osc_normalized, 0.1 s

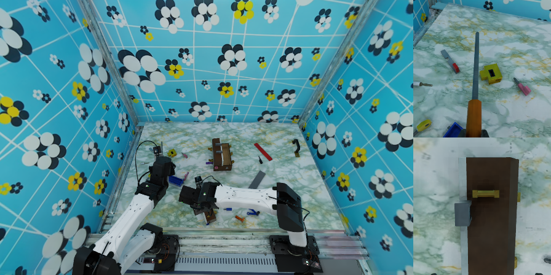R 149 86 91, 28 6 -96, 33 -94 4, 70. L 312 291 186, 84 21 -51, 25 -97 1, 12. Camera -118 69 883, 64 1 -77, 1 -100 -1

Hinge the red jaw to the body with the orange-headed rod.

[0.009, 0.001, -0.023, 0.000, 0.000, 0.000, -0.56, 0.000, 0.000, 0.000, 0.000, 0.000, 0.000, 1.00]
